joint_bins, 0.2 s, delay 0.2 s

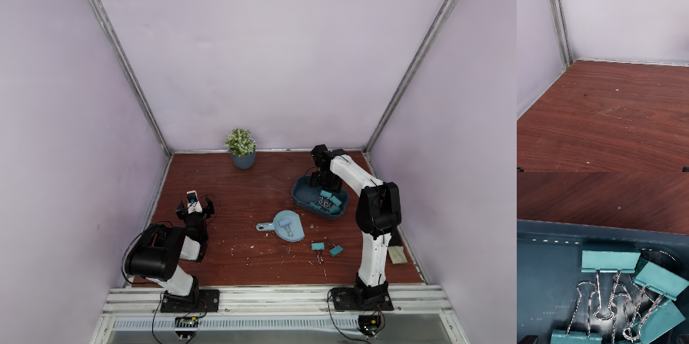R joints 15 118 101 -67 15 37, 419 -243 96, 15 -23 -96, -41 -90 15, 74. L joints -7 90 10 73 -26 2, 354 333 119, 94 32 -12, 31 -95 -9, 87. Camera -122 53 874, 64 1 -77, -1 -100 -1

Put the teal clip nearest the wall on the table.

128 128 127 129 128 128 219 128 128 128 128 128 128 255
